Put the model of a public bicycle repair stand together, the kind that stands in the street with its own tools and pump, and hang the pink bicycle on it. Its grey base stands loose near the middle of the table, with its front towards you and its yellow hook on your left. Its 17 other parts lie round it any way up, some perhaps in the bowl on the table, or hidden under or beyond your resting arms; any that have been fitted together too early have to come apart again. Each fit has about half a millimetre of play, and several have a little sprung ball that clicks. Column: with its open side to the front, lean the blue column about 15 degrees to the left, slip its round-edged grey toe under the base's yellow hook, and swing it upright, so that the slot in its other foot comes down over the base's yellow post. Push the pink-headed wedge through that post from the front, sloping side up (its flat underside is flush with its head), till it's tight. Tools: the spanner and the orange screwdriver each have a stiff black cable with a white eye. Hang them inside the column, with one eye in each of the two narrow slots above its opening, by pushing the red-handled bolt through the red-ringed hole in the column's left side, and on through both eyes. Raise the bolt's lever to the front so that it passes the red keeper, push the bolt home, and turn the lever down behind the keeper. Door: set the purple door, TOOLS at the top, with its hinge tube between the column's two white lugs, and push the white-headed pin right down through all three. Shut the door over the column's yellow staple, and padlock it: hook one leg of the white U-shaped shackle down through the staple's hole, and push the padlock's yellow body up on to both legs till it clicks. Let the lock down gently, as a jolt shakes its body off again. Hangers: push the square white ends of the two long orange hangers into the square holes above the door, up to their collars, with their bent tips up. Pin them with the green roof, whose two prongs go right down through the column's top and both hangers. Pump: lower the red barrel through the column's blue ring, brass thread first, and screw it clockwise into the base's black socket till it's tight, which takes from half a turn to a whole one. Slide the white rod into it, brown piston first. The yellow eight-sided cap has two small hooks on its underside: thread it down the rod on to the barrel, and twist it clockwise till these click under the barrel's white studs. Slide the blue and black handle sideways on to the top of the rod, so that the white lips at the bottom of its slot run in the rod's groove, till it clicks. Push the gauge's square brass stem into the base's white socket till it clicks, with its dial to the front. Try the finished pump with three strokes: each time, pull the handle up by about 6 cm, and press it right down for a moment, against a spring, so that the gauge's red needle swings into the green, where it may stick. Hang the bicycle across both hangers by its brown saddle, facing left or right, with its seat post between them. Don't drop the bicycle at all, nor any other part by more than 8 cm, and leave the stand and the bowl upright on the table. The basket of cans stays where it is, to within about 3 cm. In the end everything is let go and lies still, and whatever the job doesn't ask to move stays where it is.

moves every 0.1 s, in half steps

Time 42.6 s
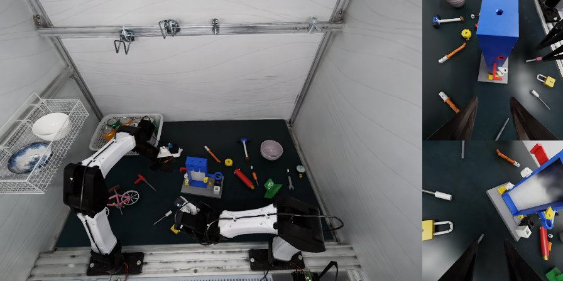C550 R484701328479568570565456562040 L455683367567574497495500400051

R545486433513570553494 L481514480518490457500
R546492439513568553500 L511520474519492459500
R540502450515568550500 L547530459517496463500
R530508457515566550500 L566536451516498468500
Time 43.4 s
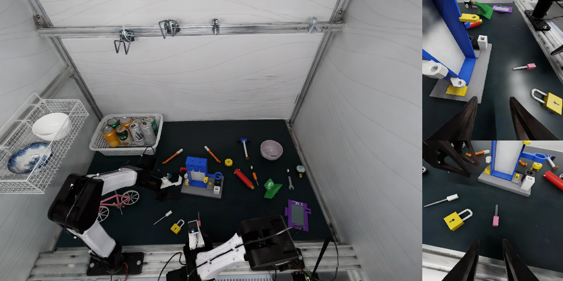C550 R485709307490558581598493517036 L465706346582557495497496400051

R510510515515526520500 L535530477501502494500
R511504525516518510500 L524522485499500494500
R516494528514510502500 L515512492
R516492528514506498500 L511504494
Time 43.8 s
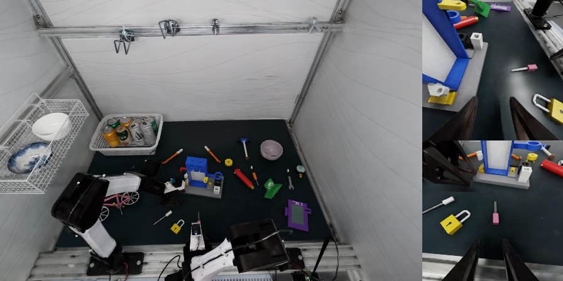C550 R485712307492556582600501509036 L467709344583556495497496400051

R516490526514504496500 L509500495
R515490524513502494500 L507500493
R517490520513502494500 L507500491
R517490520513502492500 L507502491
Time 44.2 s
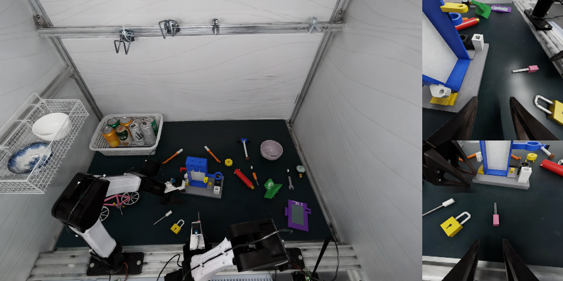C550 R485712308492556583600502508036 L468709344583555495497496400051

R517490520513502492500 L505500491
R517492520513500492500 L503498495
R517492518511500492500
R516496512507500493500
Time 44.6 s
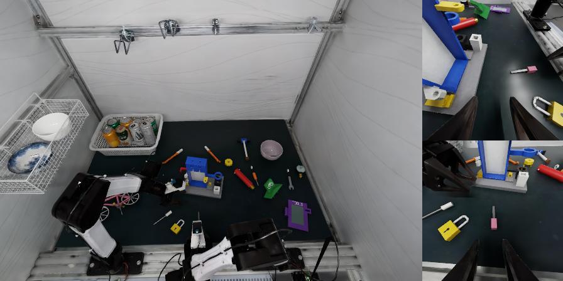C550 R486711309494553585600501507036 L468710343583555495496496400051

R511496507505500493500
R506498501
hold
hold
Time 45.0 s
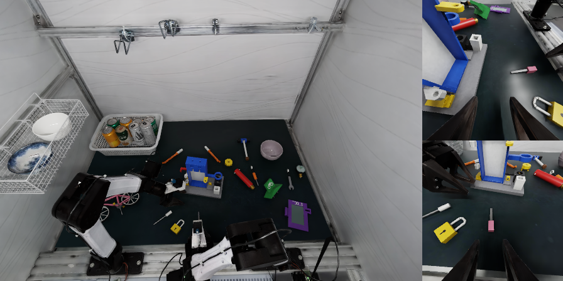C550 R487711310495551586600498507036 L469710343583555495496496400051

hold
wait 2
R485508506497498506500
R472516514497494510500
R478522531497496506500
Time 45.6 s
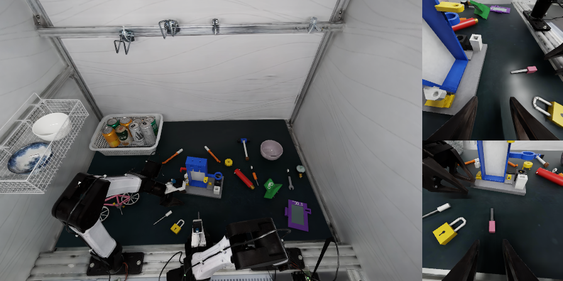C550 R486712312494551586600499508036 L469710343583555495496496400051

R488524542499498504500
R493518537500500502500
R492512527
R488504516
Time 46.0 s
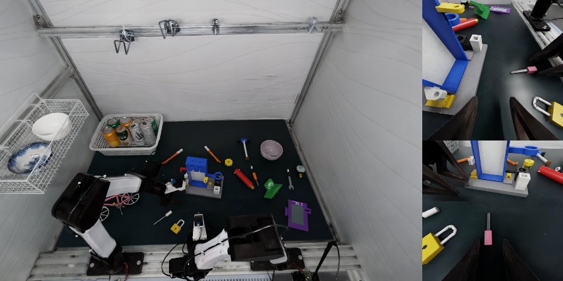C550 R487715317496552585600498506036 L469709343584555495496496400051

R489502510500496502500
R489500506
R488496504
R490496503
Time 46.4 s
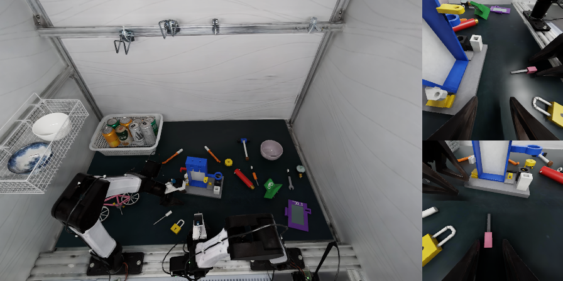C550 R487716318495552585600497507036 L469709343584555495496496400051

R492496503
R492496503
R492496501
R494496501501500504495
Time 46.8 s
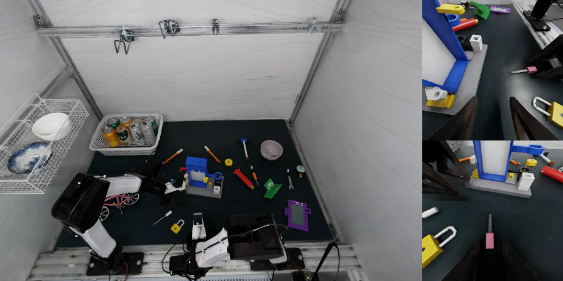C550 R486716318495552585600498508035 L469709343584555495496496400051

R496496501501500504495
R498496500500500502491
R500496500500500502491
R500496500500502502491
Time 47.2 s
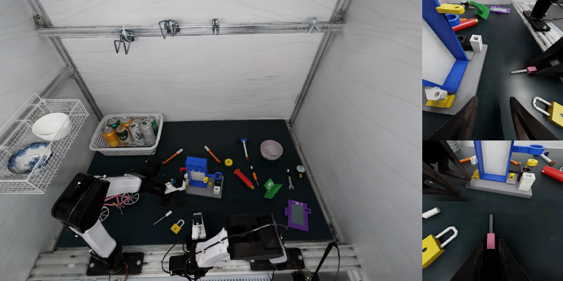C550 R486716318494552586600498508023 L469709343584555495496496400051

R500498500500502502491
R500498500500500502491
R500498500498500500492
R500498500498500500493
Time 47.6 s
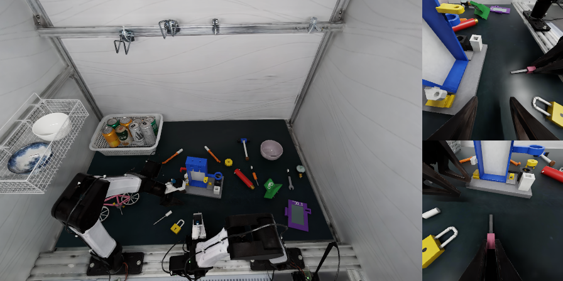C550 R486716318494551586600498508012 L469709343584555495496496400051

R500498500498500500495
R500498498498500500495
R500500498500500500495
R500500498500500500506
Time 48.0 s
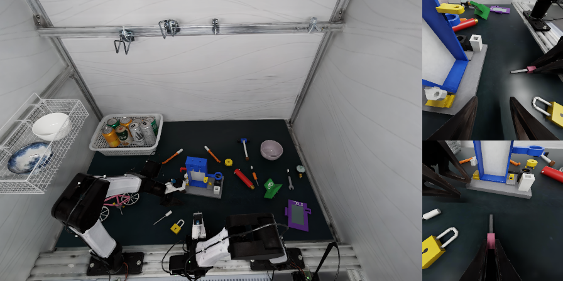C550 R486716319494551586600499508011 L469709343584555495496496400051

hold
hold
hold
hold
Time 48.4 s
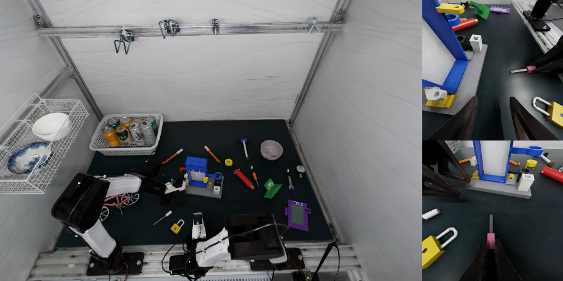C550 R486716319494551586600498507011 L469709343584555495496496400051

R504494497499500496500 L498496502497494496500
R510490499499500492500 L495488505495490493500
R512474502499502492500 L484480500488480489500
R511460505499504494500 L476470501484472488500
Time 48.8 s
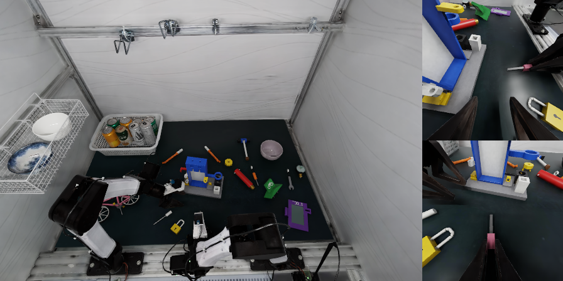C550 R488714319497551586600495507011 L467708341585553496501491400051

R506450517500510500500 L471458506480464489500
R506446529499516504500 L471452512480460489500
R510460557499528504500 L483454525483464492500
R510472575499534506500 L492462533485468496500
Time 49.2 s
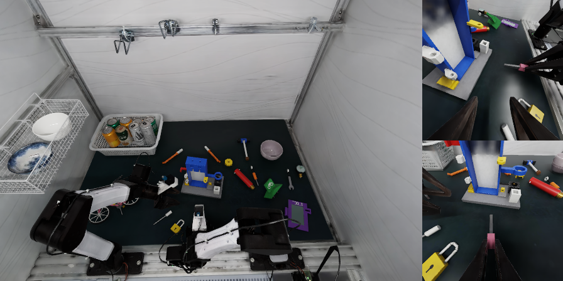C550 R488706325503551586600499497011 L464702341587549506517482403051

R513496591499538504500 L500480542488476500500
R516518599498536502500 L501494550490480503500
R518536590497530496500 L499500553497484505500
R517542580497524494500 L497510549499488506500
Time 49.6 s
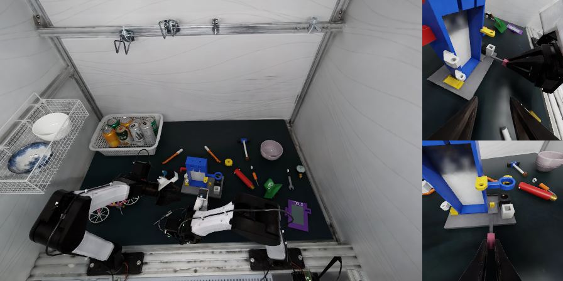C550 R493706341521551583597501475011 L464700344587549509523476406051

R508536557497514496500 L493512537499490506500
R502528542498506498500 L494510531503492506500
R498522527 L494504529505492505500
R498522516497500496500 L494502529505492503500
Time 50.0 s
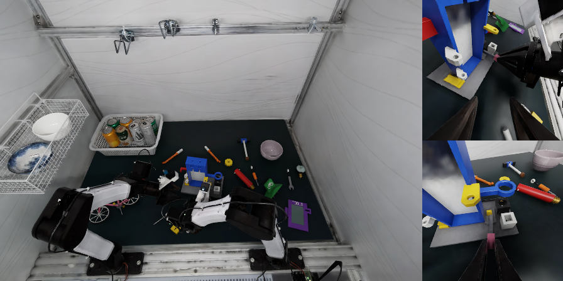C550 R494708347525551582595501470011 L464701344586550509525475406051

R499522508497498494500 L494502529505494503500
R501522504495498495500 L496502529505494503500
R500522502495498495500 L495502525505494503500
R502522502497500494500 L496502517
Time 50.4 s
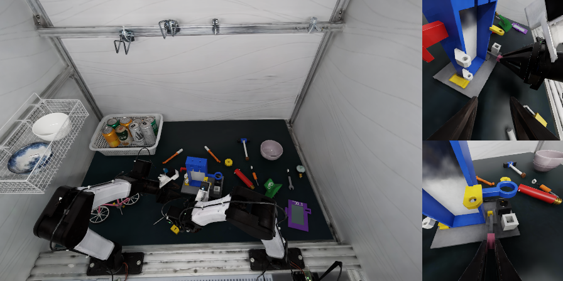C550 R494708348525551582596501470012 L464701347585551511527476407051

R502522502 L497502508
R502522502 L499500506
R500516502
R500508502
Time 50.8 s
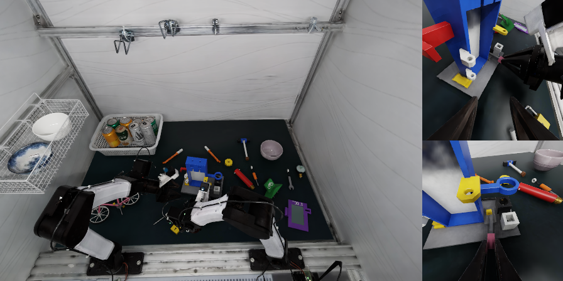C550 R494710348526551582595498470012 L464701348585552513528477407051

R498504500
hold
hold
hold
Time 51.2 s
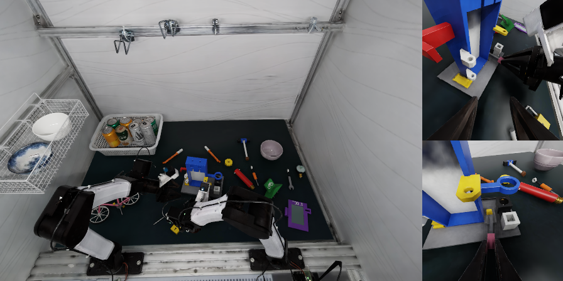C550 R494711348526551582595498470012 L464701348585552513528477407051

hold
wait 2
R496502503498498502500
R495506505
R499508506
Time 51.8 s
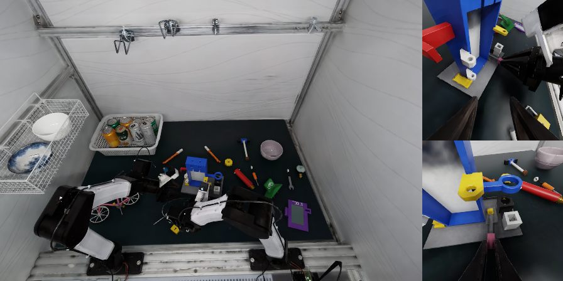C550 R494711348525552581596499471012 L464701348585552513528477407051

R503510506498500500500
R505508503
R506508501
R506506499
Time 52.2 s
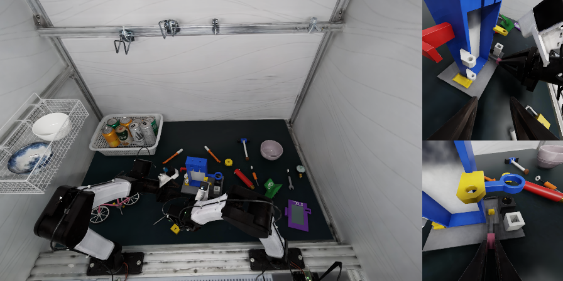C550 R493712349525553581596499471012 L464701348585552513528477407051

R506504499
R506504499
R506504499
R506504497
R506504497
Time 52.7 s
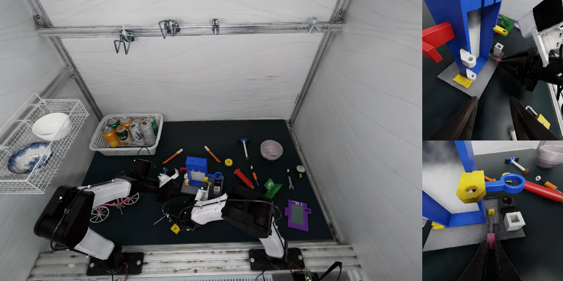C550 R493712349525553581596499471012 L464701348585552513528477407051

R506504497
R506502497
R504502497
R504502497
R502502498
R502502498
R502502498
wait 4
R502502500
R500500502
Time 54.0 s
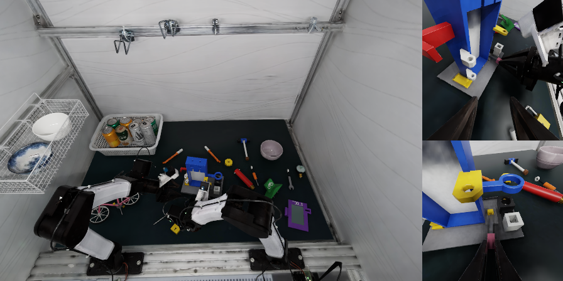C550 R494712349526552581596499471011 L464701348585552513528477407051

R501500504
R503500506
R501500506
R501500508
R499500506
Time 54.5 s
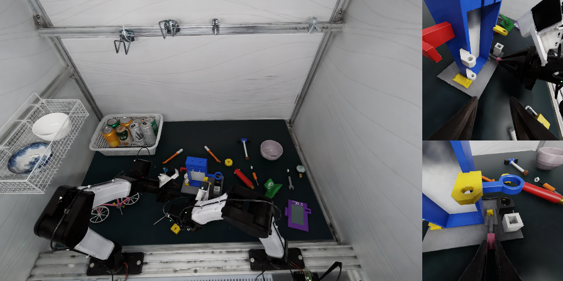C550 R494712350526552581596497471011 L464701348585552513528477407051

R495500507
R491500505
R489500506
R485500508
R479500511
R474498514501496508500
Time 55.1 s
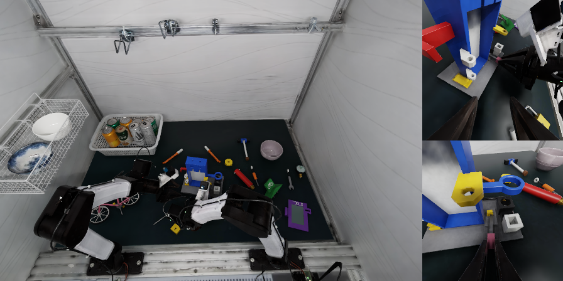C550 R494712350527552581596496471011 L464701348585552513528477407051

R466498517502492512500
R474498516504488512500
R478496515504484516500
R493496511502484516500
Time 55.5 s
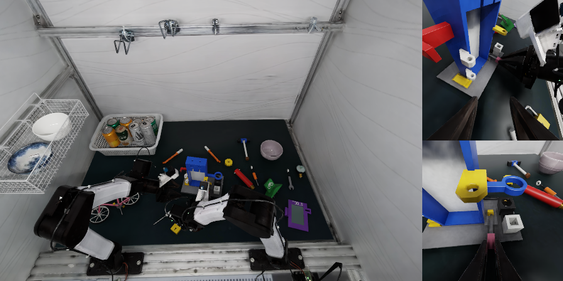C550 R495712350523551583597494477011 L464701348585552513528477407051

R507498507499486510500
R503498510499492508500
R499498510499496506500
R497498510
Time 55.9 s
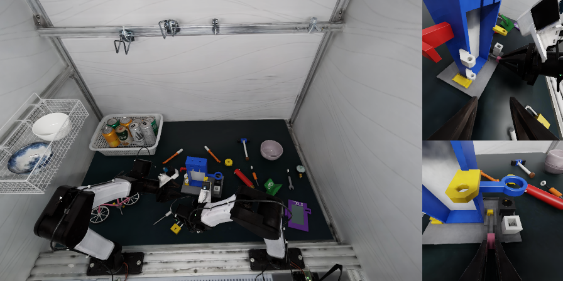C550 R496712350518552583598496482011 L464701348585552512528477407051

R497498510
R497498510
R497498510
R497498510501502506500
R497498510501502506500
R509500505498508502500
R522502499498516500500
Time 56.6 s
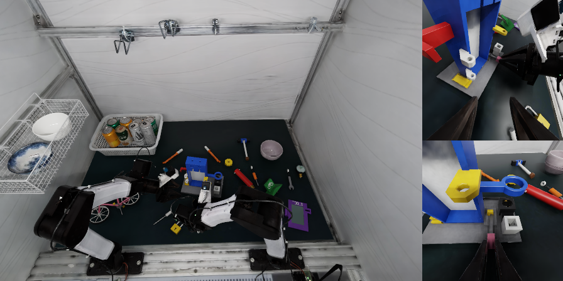C550 R496712350518553583598496481011 L464701348585552512528477407051

R510500497498518502500
R493500495501518504500
R481500497503514504500
R477500497503510506500
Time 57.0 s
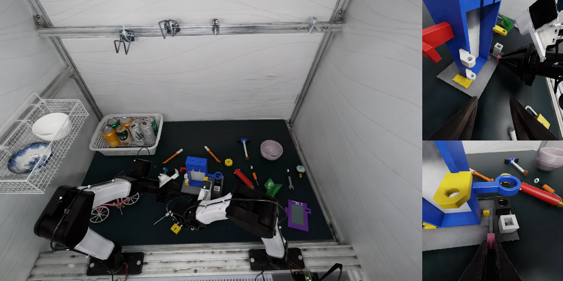C550 R497712350525553581596496473011 L464701348585552512528477407051

R482500498503506506500
R484500498503504508500
R483500496503502506500
R483500496503500506500
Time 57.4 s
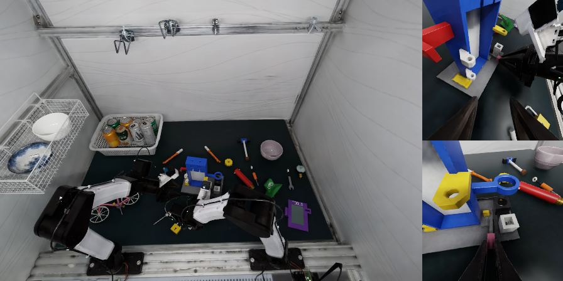C550 R496712350527553580595497470012 L464701348585552512528477407051

R486500498
R486500498
R486500498
R486500498
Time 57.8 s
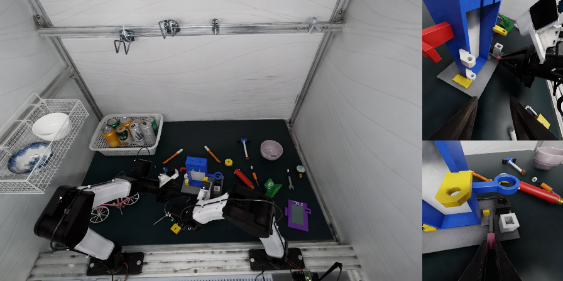C550 R496712349527553581595497470012 L464701348585552512528477407051

R488500498
R490498499
R492498501
R494498503
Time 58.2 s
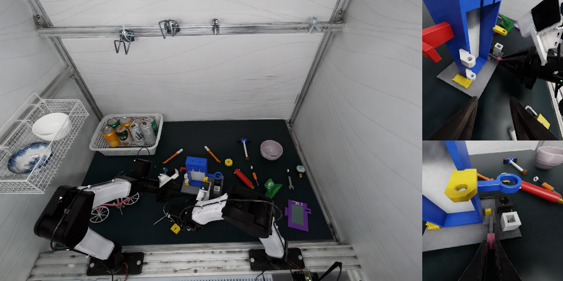C550 R495712349526553581596497471012 L464701348585552512528477407051

R496500503
hold
hold
hold
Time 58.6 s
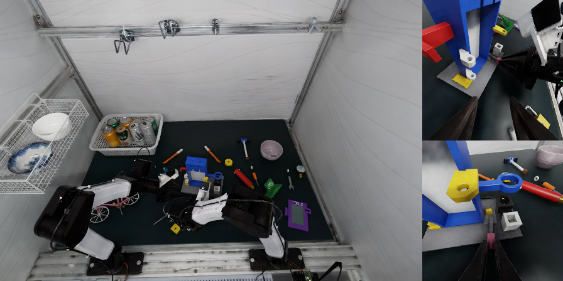C550 R495712349526553581596498471012 L464701348585552512528477407051

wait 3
R500500500
R498500500
hold
R496498501
hold
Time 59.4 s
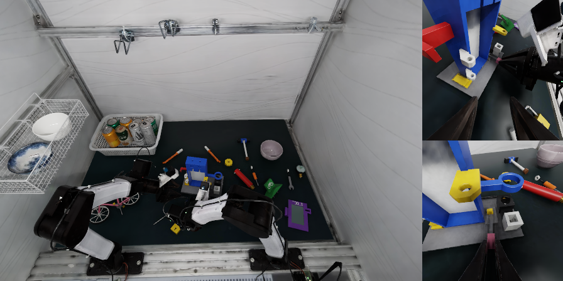C550 R494712349525553581596499471012 L464701348585552512528477407051

hold
hold
hold
hold
hold
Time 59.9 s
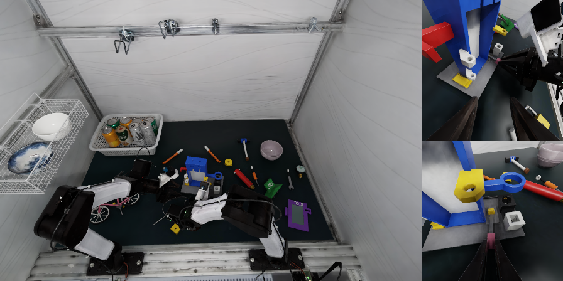C550 R493712349525553581596499471012 L464701348585552512528477407051

hold
hold
R504500499
R504500499
R504500499
R504500499
R504500499
R504500497
R504500499
R504500499
R504500499
R504500499
R504500499
R504500499
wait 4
R505500503
R505498509
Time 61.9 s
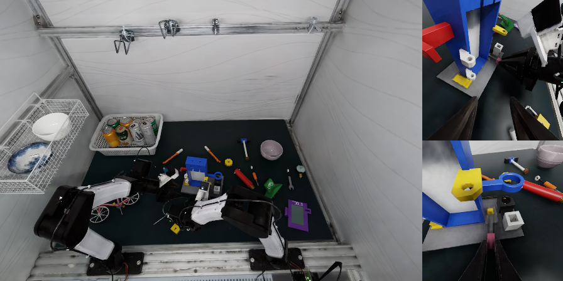C550 R494712349526553581596499471012 L464701348585552512528477407051

R505498509
R503498510
R501498508
R501498510
